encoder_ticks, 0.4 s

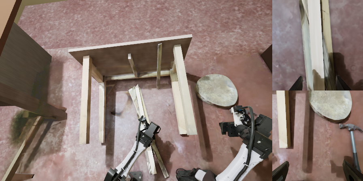R joints -41 91 112 -89 -18 -38, 272 -391 312, 48 -1 -87, 0 -100 1, 92. L joints -37 89 64 -53 -13 -41, 276 65 100, 31 6 -95, 11 -99 -3, 51. Camera 142 -3 1150, 40 11 -91, -3 -99 -14
1577,3078,3324,1034,1847,1621,92,1633,3065,2778,1450,1896,1580,51

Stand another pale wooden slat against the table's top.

1577,3078,3324,1034,1847,1621,92,1643,3068,2750,1458,1931,1571,51
